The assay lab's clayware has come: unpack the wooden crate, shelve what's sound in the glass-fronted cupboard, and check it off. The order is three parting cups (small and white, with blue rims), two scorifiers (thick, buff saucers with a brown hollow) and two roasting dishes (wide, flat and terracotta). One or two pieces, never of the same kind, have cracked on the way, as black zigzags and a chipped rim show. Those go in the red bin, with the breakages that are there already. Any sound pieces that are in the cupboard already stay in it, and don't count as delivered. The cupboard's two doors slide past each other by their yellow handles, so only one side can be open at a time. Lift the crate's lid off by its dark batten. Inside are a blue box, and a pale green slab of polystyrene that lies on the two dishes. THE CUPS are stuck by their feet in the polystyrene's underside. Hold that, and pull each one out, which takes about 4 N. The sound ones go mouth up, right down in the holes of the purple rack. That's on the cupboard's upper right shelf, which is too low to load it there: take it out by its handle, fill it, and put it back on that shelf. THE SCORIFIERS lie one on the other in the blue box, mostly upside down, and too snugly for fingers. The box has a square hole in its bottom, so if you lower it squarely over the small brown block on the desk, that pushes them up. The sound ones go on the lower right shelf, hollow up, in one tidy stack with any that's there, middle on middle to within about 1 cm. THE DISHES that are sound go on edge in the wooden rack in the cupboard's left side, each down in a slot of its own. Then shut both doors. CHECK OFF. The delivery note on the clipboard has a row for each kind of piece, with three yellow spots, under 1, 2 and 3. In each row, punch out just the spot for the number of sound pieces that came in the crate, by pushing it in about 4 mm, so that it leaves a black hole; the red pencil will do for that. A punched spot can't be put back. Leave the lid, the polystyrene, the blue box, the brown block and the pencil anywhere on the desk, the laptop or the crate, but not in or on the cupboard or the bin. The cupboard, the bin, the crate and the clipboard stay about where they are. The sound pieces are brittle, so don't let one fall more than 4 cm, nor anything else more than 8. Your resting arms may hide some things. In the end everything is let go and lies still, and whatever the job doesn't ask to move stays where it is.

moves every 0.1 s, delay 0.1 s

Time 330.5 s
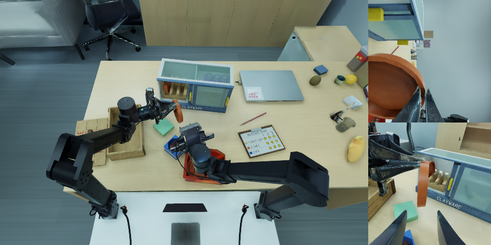C559 R504674351469516594594493533040 L498663366594501535500400502007

R487502529499499506500
R490499519500499504500
R493498511500498503500
R495497504500498502467
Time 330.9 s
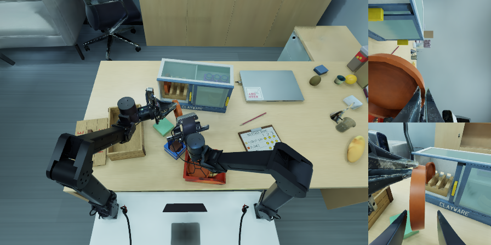C559 R502675359469516594595498532040 L498663366594501535500400502007

R496497501500499502467
R497498500500499501479
R499498501500500501492
R498498501500500501492
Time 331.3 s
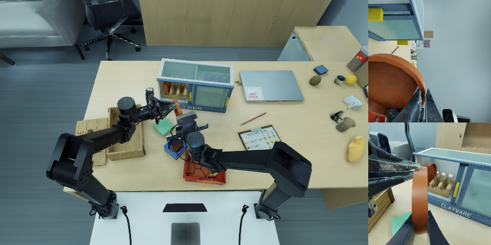C559 R501675360468516593594498533015 L498663366594501535500400502006

R498498501500500501492
R499498500
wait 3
L500500500500500500514
L500500499500500500513
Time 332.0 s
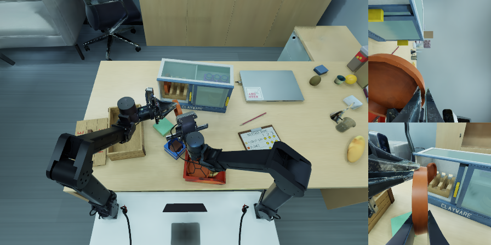C559 R501675360468516593595499532015 L498662366594501535500400502008

L500501500500500500511
L498502501
R502500501 L491502499
R505500501 L484503496
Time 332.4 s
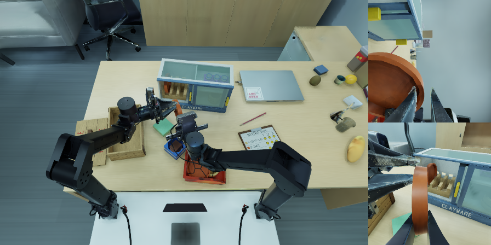C559 R501675360468516593595500532015 L497662365594500534500400501018

R506502507500503500490 L469503490504496506500
R505505513500506500490 L457505486508494511500
R495511525500515500490 L451508485516489521500
R485517534501522500490 L450515485520486529500
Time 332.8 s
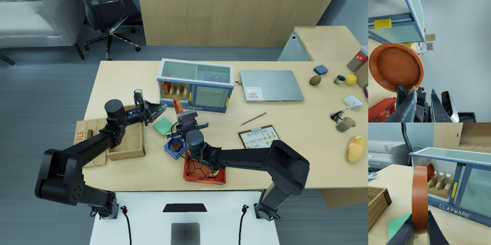C559 R501676365475515596597500525015 L483661360590508543513401491018

R478521537500526499490 L450518485523482535500
R476523536499528499490 L449522486524481538500
R484518526499522499490 L448522486525480540500
R492515516499516498490 L448520487526480540500
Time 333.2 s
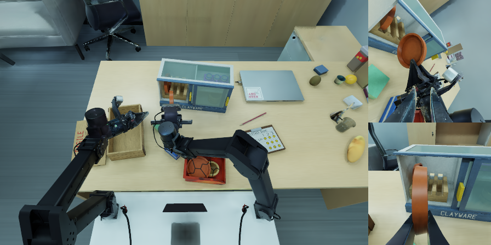C559 R490683378505515599600500495015 L464665353569527567558424471018

R499508507500509498490 L447518487526480539500
R502504502500504499490 L446516487525480539500
R503502500 L450514488524481537500
R503501500 L453512489522482534500
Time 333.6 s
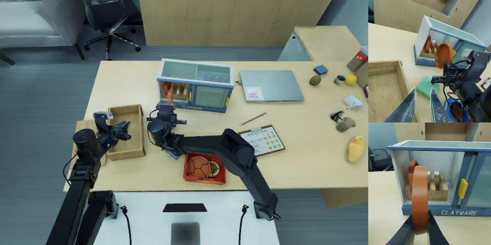C559 R489685380511515598599499489015 L446669347535525590592471472018

R503501500 L465508493516486525500
R503501500 L476505496511490518500
R502501500 L487503499506495509500
R502501500 L493503500502497504500
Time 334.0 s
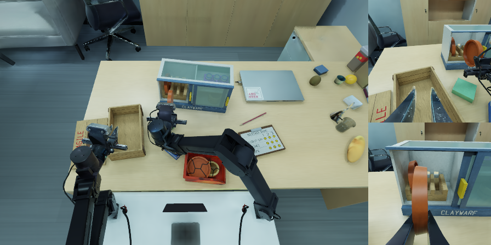C559 R489685380512515598599499488015 L436670344517517597598499482018

L498502501
L499502501
L498503501
L498502501
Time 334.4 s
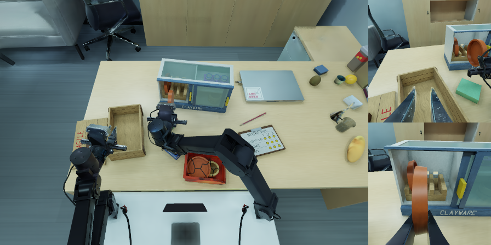C559 R489685380512515598599499488015 L436670344517516597599500483018

L499502501
hold
hold
hold
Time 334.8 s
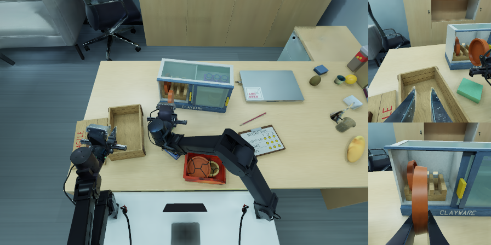C559 R490685380513515598599499488015 L436671344516517597599500484018

hold
R500501503
R501502506
R501504514
R500504521500500500490
R500503529
R502503534
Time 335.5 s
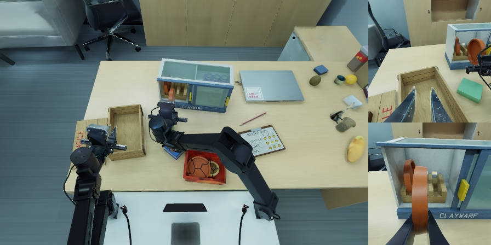C559 R490687387514515598599498486015 L436671344516517597599500484018

R503502537
R503501539
R502502538
R503505535
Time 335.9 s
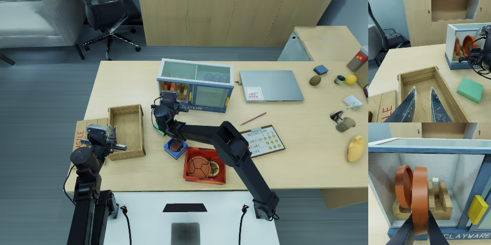C559 R493688402514515598599499486015 L436671344516517597599500484018

R503508530
R502509526
R501509520
R500509515
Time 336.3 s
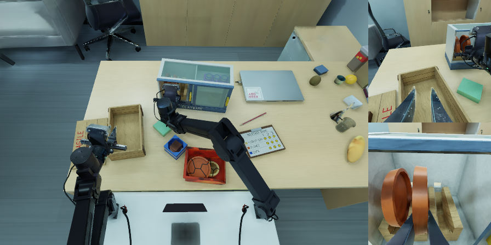C559 R494692412514515598599498486015 L436671344516517597599500484018

R500506509
R499504506
R499502503500500500514
R498502502500499500510
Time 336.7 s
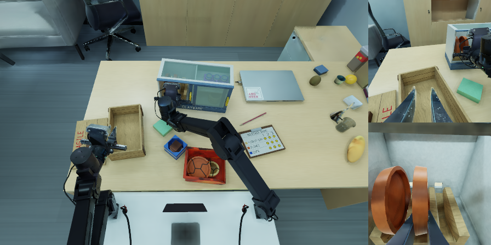C559 R494693414514515598599499486017 L436671344516517597599500484018

R499501501500499500507
R498501501
R498501501
R498501501
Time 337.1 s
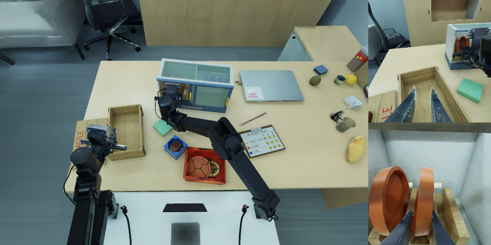C559 R494693414514515598599498486025 L436671344516517597599500484018

R498500501
hold
hold
hold
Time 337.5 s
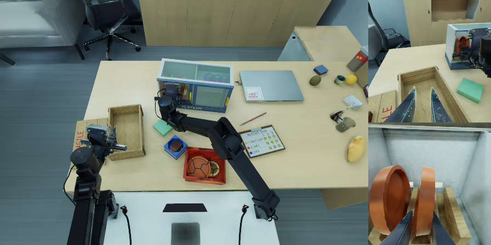C559 R494693414514515598599498487025 L436671344516517597599500484018

hold
R499499496
R498499492
R495497475
R493490461
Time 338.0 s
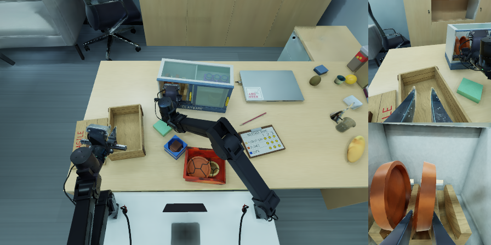C559 R494695411513516598599497487025 L436671344516517597599500484018

R501487449499501501500
R513486446498501503500
R536489456496503503520
R551494466493503503520
